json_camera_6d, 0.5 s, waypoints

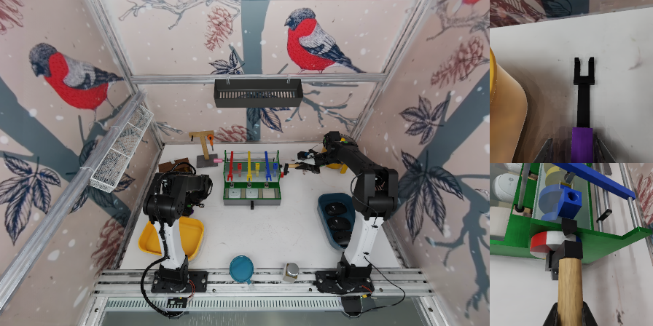R 250 13 927, -73 25 64, 0 -93 36, 18. L -321 219 913, -75 49 45, 2 -66 75, 35. Camera 848, -1 -66 -75
{"right": {"position": [0.250, 0.013, 0.927], "rotation": [-0.684, -0.262, -0.680, -0.002, -0.933, 0.361], "gripper": 0.018}, "left": {"position": [-0.321, 0.219, 0.913], "rotation": [-0.661, -0.573, -0.485, 0.019, -0.659, 0.752], "gripper": 0.035}}

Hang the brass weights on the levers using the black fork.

{"right": {"position": [0.250, 0.014, 0.926], "rotation": [-0.679, -0.270, -0.683, -0.002, -0.929, 0.369], "gripper": 0.004}, "left": {"position": [-0.319, 0.220, 0.920], "rotation": [-0.660, -0.572, -0.488, 0.018, -0.661, 0.750], "gripper": 0.036}}
